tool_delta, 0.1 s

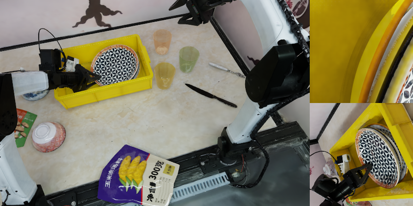R 70 406 551, -70 65 28, 60 76 -25, 45. L -241 675 500, 66 60 46, 54 -80 27, 18. Camera 711, 0 87 50, 100 0 0

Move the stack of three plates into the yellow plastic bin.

R500500500500500500501 L506529483491500506482
